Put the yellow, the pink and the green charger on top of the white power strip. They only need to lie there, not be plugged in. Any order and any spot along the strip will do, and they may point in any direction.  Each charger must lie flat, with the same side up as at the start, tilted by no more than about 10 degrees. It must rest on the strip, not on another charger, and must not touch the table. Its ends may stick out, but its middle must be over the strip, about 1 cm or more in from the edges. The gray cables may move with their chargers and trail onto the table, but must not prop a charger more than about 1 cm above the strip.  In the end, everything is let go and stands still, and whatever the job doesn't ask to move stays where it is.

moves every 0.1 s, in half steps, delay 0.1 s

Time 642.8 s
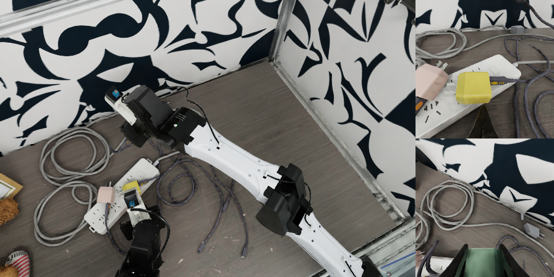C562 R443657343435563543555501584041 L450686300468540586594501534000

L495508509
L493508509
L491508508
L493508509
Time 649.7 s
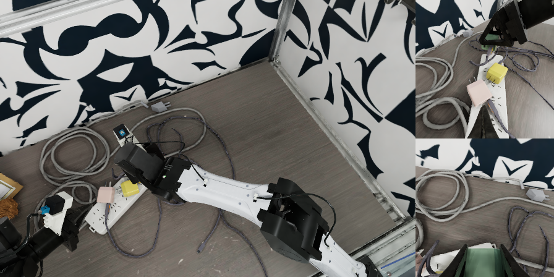C562 R445673328450562561577500563041 L423672291550542576584497446000

R485516506 L506490499
R488510509 L507490501
R491506508 L506490499
R491504508 L504490501
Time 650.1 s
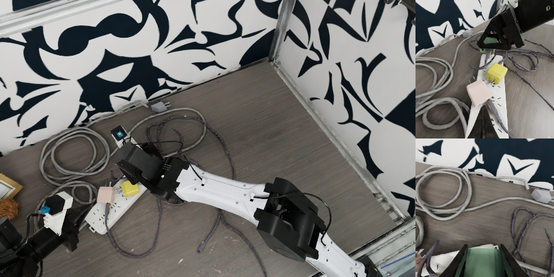C562 R444674327449563559575499566041 L423672291550542576584497446000

R491504508 L504490501
R491504508 L504490501
R493504509 L504490501
R493506509 L504490501
R491506508 L504490501
R493506509 L503490502
R493504509 L503492502
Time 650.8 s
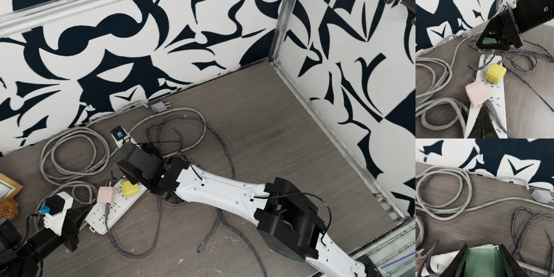C562 R444674327449563559575499566041 L424672291551542575584497445000

R491506508 L502492501
R493506509 L502492501
R493506509 L500492503
R493506509 L500492503
R491506508 L500492503
R493506509 L502492501
R494504508 L502492501
R495504506 L500494500
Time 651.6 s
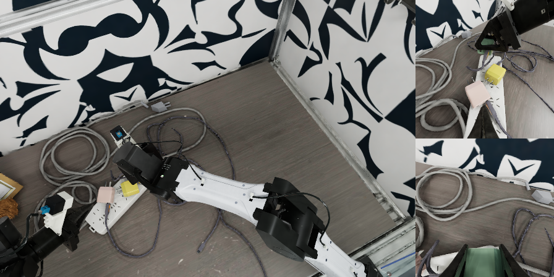C562 R444674327449562559575499566041 L424672291551541575584497445000

R495502506 L500494500
R495502506 L499492502
R495502506 L500494500
R495502506 L500494500
R495502506 L499494502
R498504506 L500494500
R499504504 L499494502
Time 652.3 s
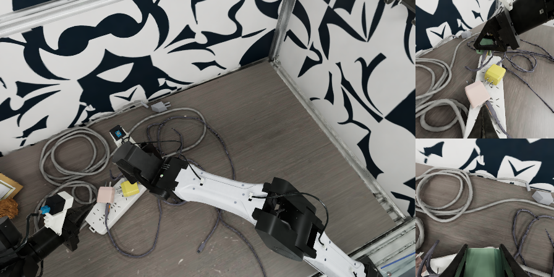C562 R443674328449562559575499566041 L424672291551541575583497445000

R500502503 L499494502
L500494500
L500494500
R502506501 L500494500
R502512501 L500494500
R504514501 L500494500
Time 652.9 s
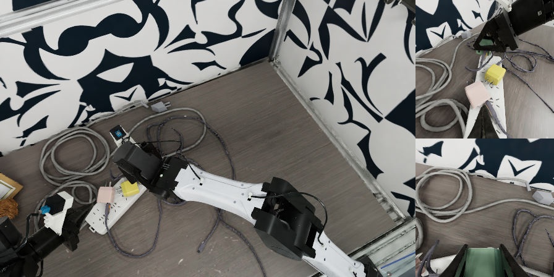C562 R443674328449562560575499566041 L424672291551541575583497445000

R506522499 L500494500
R510532497 L500494500
R512534497 L500494500
R514536495 L500494500
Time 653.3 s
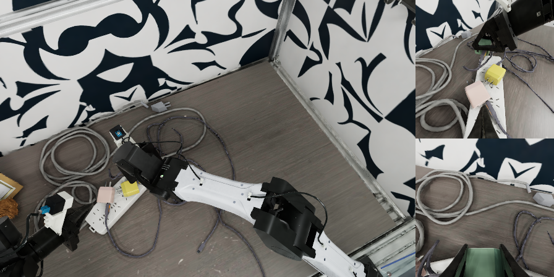C562 R443675328448561560575500566041 L424672291551541575584496445000

R512534497 L500494500
R511530496 L500496500
R512530497
R511532496
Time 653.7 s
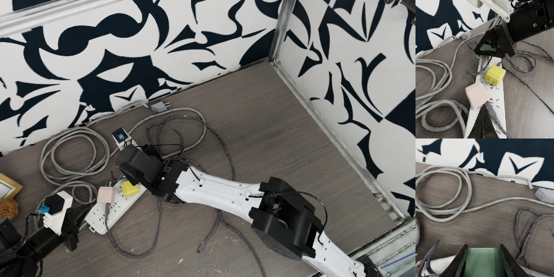C562 R443678328448561560575500566041 L424671291551541576584497445000

R512532497
R511526496
R510522497
R510520497
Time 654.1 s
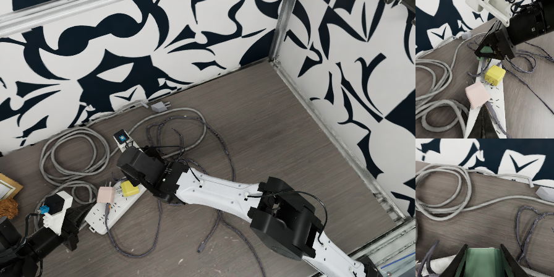C562 R443679328448561560575500566041 L424671291551541576584497445000

R511522496
R511522496
R511522496
R512522497
R512522497497502495490
R511522496497502495490
R512522497497502495490
R512522497497502495490
R512522497497502495490
R511522496497502495490
R511522496497502495490
R511522496497502495490
R511522496497502495490
R512522497497502495490
R511520496
R510518497
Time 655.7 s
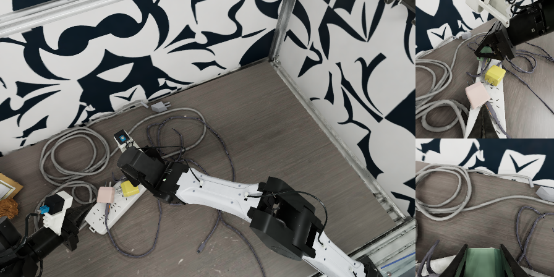C562 R443680328448561560575500566041 L424671291551541576584497445000

R510516497
R510516497
R510516497
R510516497
R510514497
R508512499
